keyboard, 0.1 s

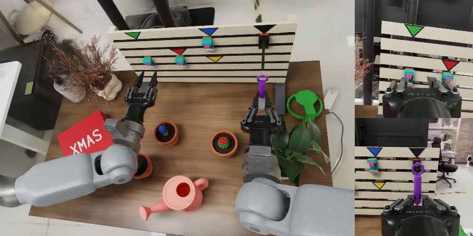R 58 636 325, 15 25 96, 99 -1 -15, 16. L -268 662 454, 20 10 97, 98 -11 -19, 44. Camera 857, -23 89 39, 97 26 0

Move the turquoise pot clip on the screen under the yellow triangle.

R> a1 r1 x16 L> a2 f1 w1 j1
